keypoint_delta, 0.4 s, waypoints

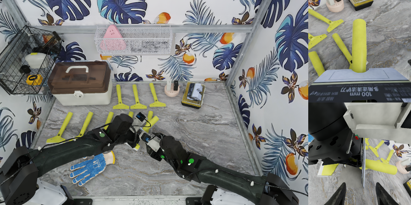R -12 719 367, -55 44 71, 57 -42 71, 50. L -63 746 414, 51 68 52, 71 -1 -70, 23. Camera 883, 0 78 63, 100 0 0

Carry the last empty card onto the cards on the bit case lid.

R492506518505484521507486507 L500500500484501516516500484
